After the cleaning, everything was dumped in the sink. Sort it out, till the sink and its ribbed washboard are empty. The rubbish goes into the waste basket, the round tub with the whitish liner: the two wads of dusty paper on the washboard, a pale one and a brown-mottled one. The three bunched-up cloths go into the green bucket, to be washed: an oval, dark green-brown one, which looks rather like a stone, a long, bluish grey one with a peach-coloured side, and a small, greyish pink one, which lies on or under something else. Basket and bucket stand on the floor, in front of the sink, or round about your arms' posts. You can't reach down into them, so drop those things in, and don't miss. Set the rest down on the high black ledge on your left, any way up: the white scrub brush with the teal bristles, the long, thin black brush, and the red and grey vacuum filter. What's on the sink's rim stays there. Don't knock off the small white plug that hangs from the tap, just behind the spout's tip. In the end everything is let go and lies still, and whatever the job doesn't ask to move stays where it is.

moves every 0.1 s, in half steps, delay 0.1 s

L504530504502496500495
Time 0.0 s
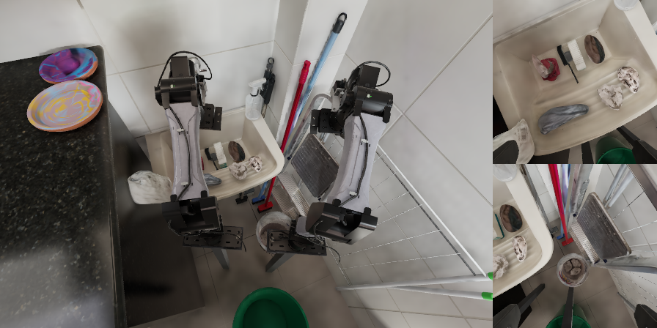C559 R566633367504587549600500493092 L467635372504588546600498494092

L510558510504492498495
L512576514508486498500
L511564522518482501495
L507554532524480501495
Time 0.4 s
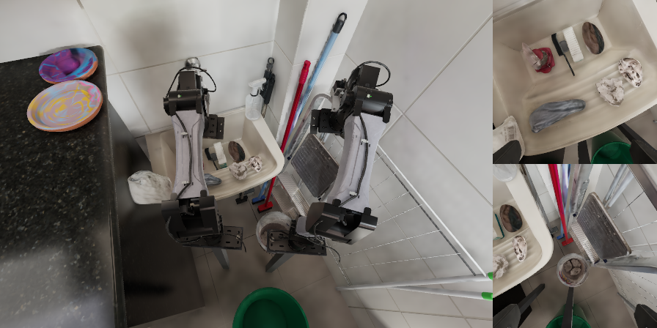C559 R566633367504587549600500493092 L469649371505591541600496496087

L505552536526478501500
L505554540526478501494
L505554540526478501494
L505552540526478501500
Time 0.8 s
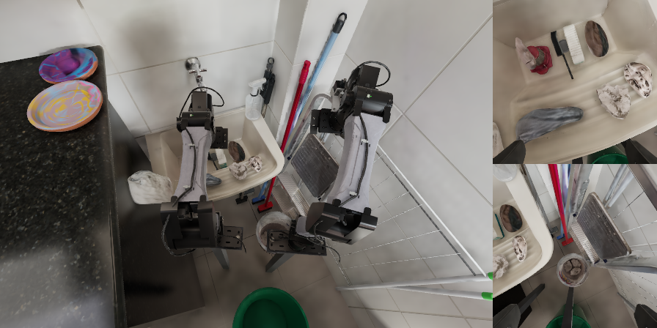C559 R566633367504587549600500493092 L472664372502590544600497502080

L503550544526478501495
L502550548526478501495
L502550550526478501500
L500552556524480501500
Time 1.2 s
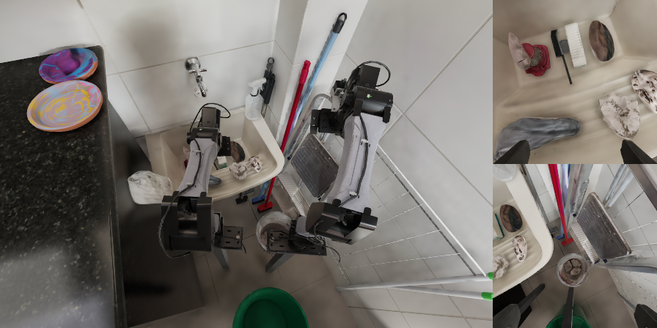C559 R566633367504587549600500493092 L473677375498588548600497509074

L500558560522480499500
L498562560520480499500
L498562564522482499494
L498558568522484501494
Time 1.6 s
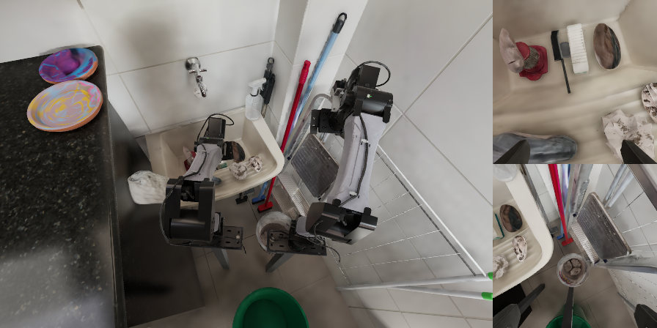C559 R566633367504587549600500493092 L474691379495587550599496516073

L498556572522484501500
L498552576522486501500
L496552576522488501500
L494550578520488501500
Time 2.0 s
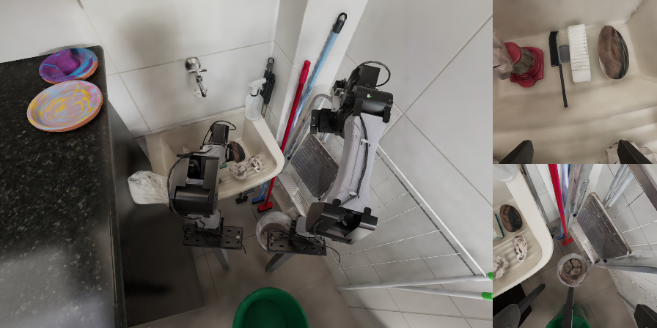C559 R566633367504587549600500493092 L474704386493585552598496521069

L492550578518488501500
L489550582518490501500
L489544588520490499500
L489534602522492499500
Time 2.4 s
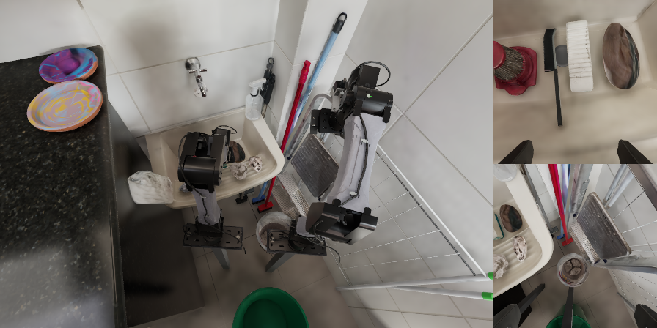C559 R566633367504587549600500493092 L474718392491586551597496523069

L487526604524490499500
L483522598522490501500
L485518580518492501500
L484514568516492501500
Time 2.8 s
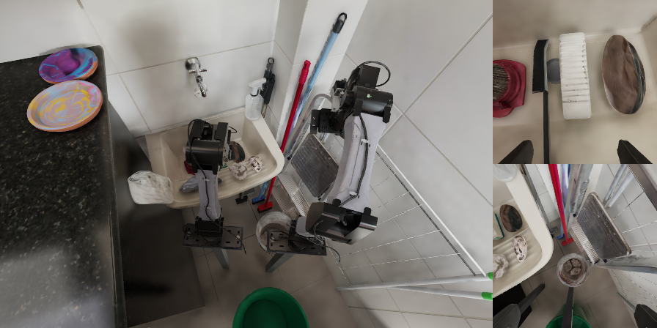C559 R566633367504587549600500493092 L474726402491584554597495524069

L484510560514492500500
L484508554512492500500
L484506548512492500500
L485504542510492500500
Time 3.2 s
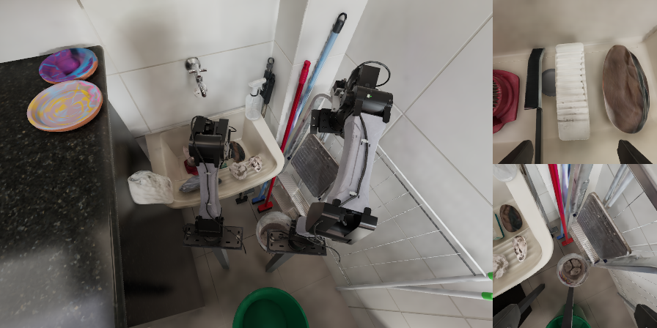C559 R566633367504587549600500493092 L474730407491582556597494524069

L485504538510492500500
L485504538508492500500
L485504538508492500500
L485502536508492500500
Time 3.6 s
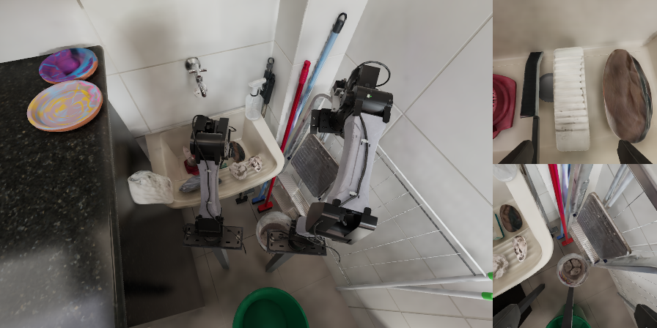C559 R566633367504587549600500493092 L473732410491582556597494525068

L485500532508492500500
L487496526508492500500
L487494524508494500500
L487494524508494502500
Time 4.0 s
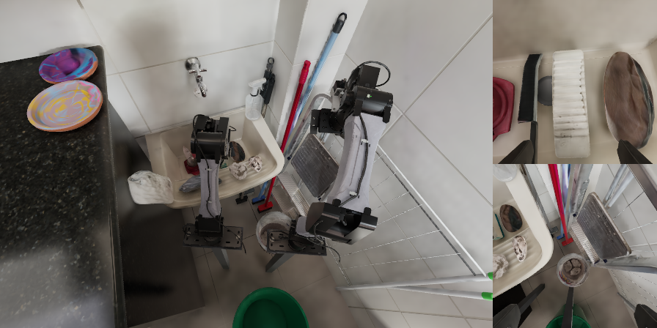C559 R566633367504587549600500493092 L473733411491582557597494525068

L487494524508494502500
L487494520506494502500
L492496514504494500500
L494498506
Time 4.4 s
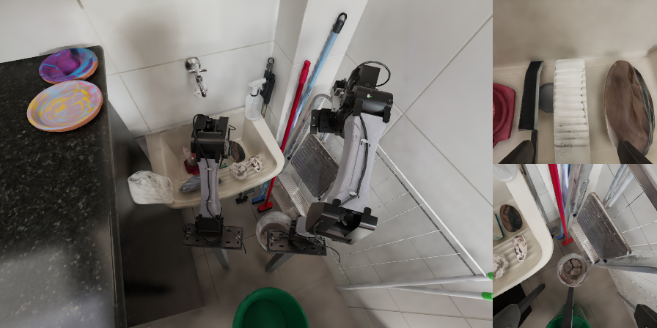C559 R566633367504587549600500493092 L472733413489580559596493527068

hold
hold
hold
hold
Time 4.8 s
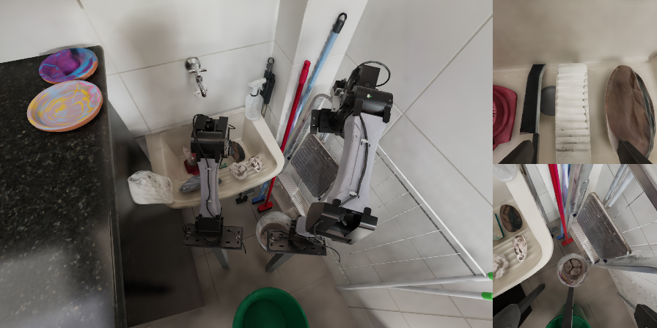C559 R566633367504587549600500493092 L471732414488580559596493528068

hold
L496530506
L492558514500498498500
L492554514
L493550516
L497536526506500498500
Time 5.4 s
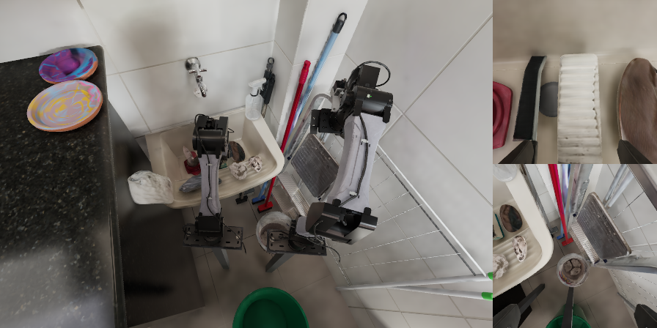C559 R566633367504587549600500493092 L470742414488582556595494530068

L501536534508500498500
L501526520
L502524514
L502518514
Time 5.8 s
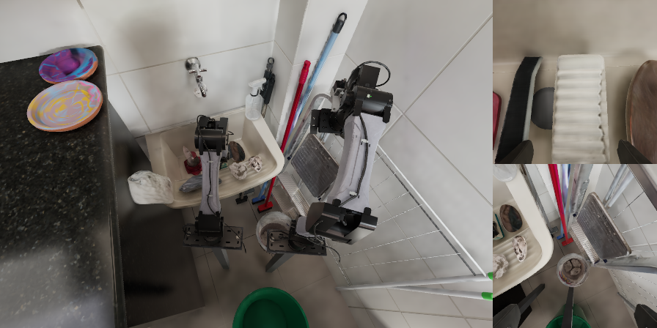C559 R566633367504587549600500493092 L469748417487581558595493530068

L501520518
L502522510
L502522504
L502524498
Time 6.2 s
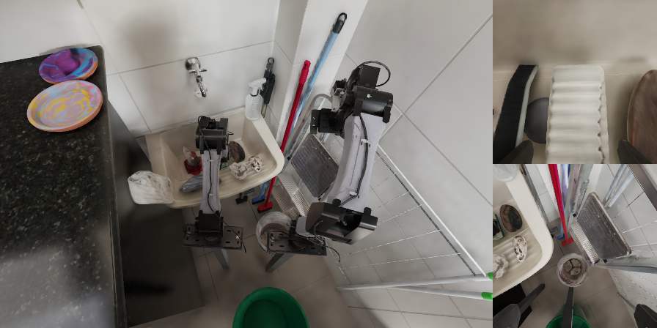C559 R566633367504587549600500493092 L469750420487579560595492530068

L502528494
L502532492494502498500
L504530488492504498500
L505528482490504498495
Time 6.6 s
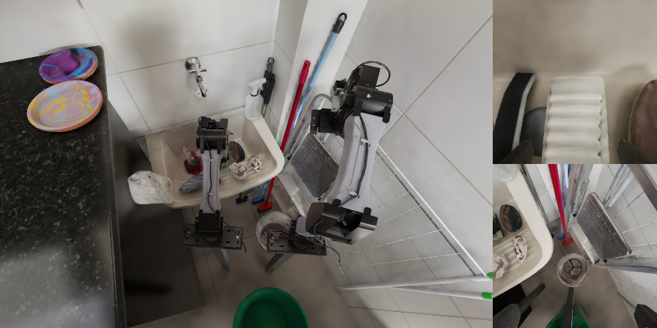C559 R566633367504587549600500493092 L468751423487577562595492531068

L507526478490504498495
L509524476490504498490
L511524476490504498490
L511524476490506498490
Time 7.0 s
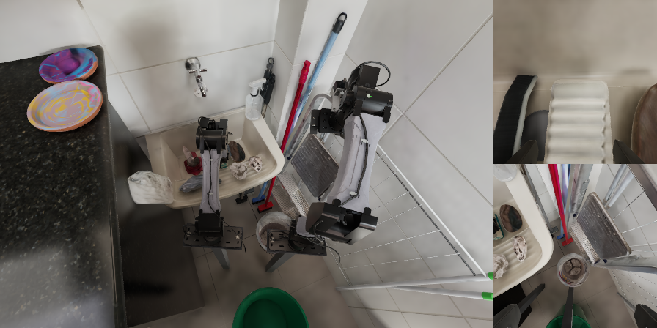C559 R566633367504587549600500493092 L468751423486577562595492531058

L511522478490506498490
L509522478490504498490
L509520478490504498490
L509520478490504498490
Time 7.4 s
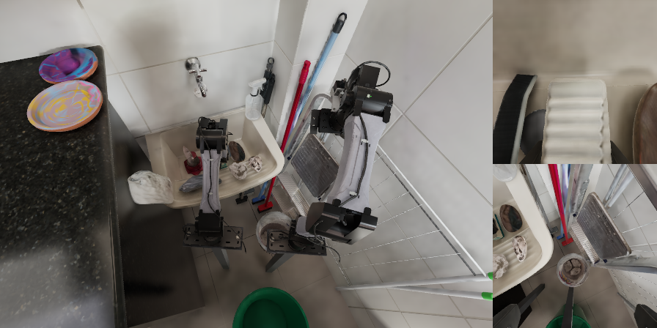C559 R566633367504587549600500493092 L468752423486577562595492531044

L507518480490504498490
L507518480490502498490
L507516482492502498490
L507516482492502498490
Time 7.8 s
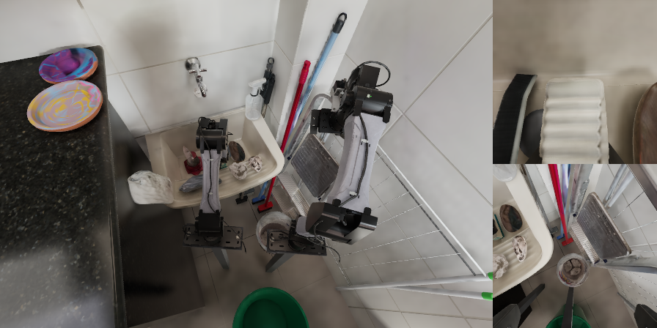C559 R566633367504587549600500493092 L468752423486577562595492531038

L505516482492502498495
L503516482492502498495
L505514484492502498495
L505514484492502498505
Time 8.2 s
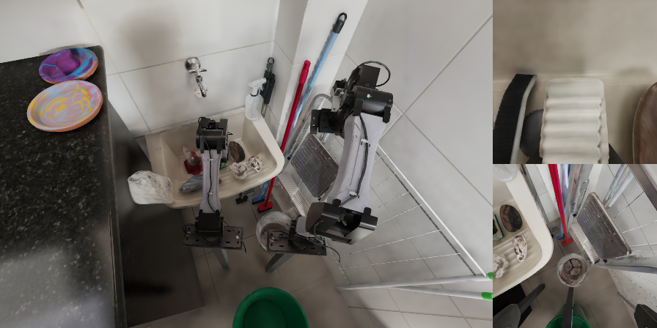C559 R566633367504587549600500493092 L468752423487577562595492531038

L505514484492502498500
L505514482492502498500
L505514482492502498500
L505514484492502498500
L505514484492502498500
L505514484492502498500
L505514484492502498500
L505514484492502498500
L505514484492502498500
L505514484492502498500
L505514484492502498500
L501466476492502498500
L497416468492502498500
L493368464494502500500
L483326475
L480360497506496504500
L484400513510496506500
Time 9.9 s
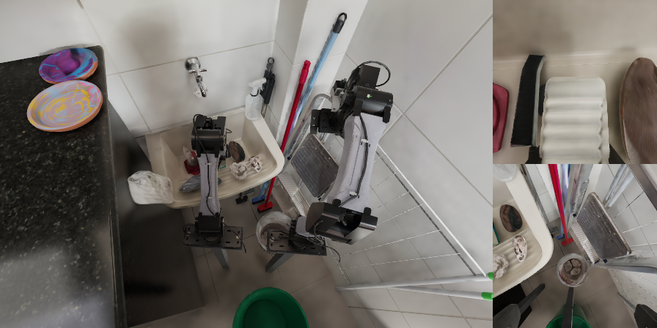C559 R566633367504587549600500493092 L469740414491583556595491529039

L485436526514496506500
L483442531516496507500
L483440531516496507500
L483440531516496507500
L485442532516496507500
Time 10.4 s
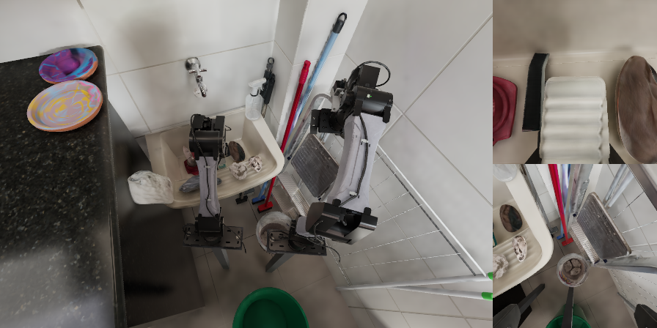C559 R566633367504587549600500493092 L469737412491584554595491529039

L487446532516498507500
L489456532516498507500
L489464532516498507500
L489474528514498504500
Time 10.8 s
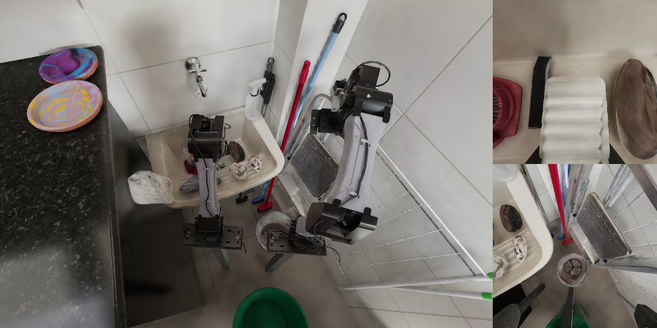C559 R566633367504587549600500493092 L468733413490583554595492529039

L493480524512498502500
L495482524512498502500
L499484522512498500500
L501486518510500500500
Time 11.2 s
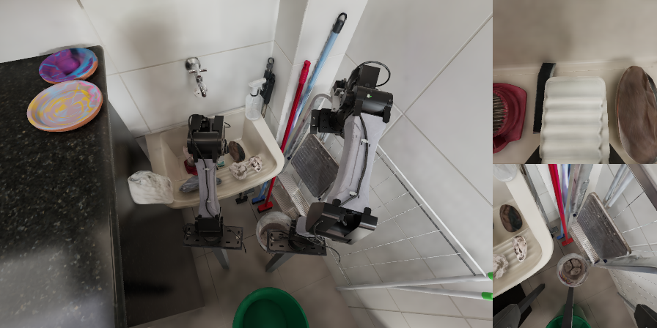C559 R566633367504587549600500493092 L467732414488582556595493530039

L502490512
L502496506
L502498502
hold
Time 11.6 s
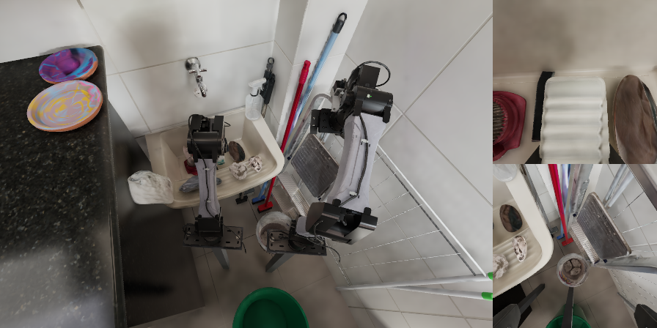C559 R566633367504587549600500493092 L467731416488580559595492530039

hold
L495460476500498500500
L487418456504496502500
L476396425506492504500
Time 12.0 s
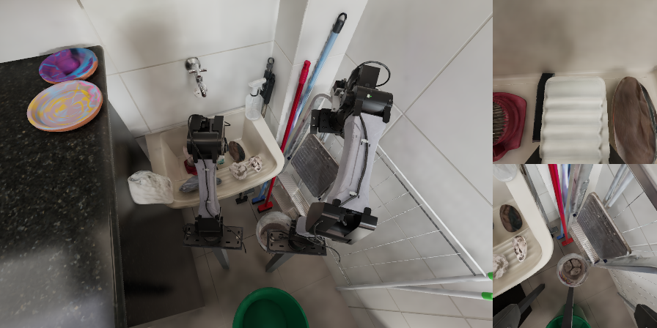C559 R566633367504587549600500493092 L467727415488578561595492530039

L467404407504490506500
L462432387500488506500
L462452377494488508500
L464450379494488508500
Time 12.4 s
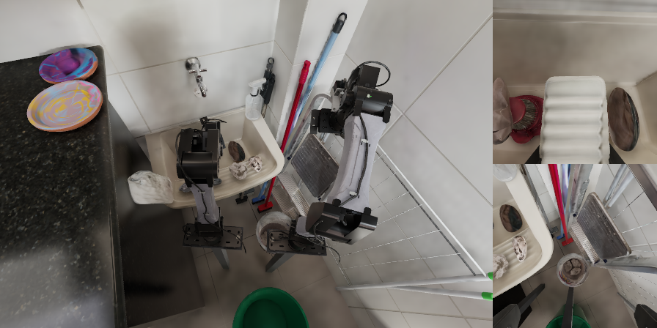C559 R566633367504587549600500493092 L463705405483570570594490533039

L464440389496488508500
L465432397496486508500
L465434399494486508500
L469434401492486508500
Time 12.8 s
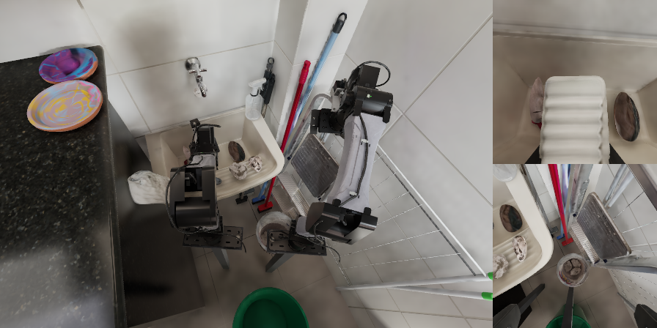C559 R566633367504587549600500493092 L457687391476561575592489538039

L469434401488486508500
L471428411486486508500
L472414425488486508500
L474392443492486508500
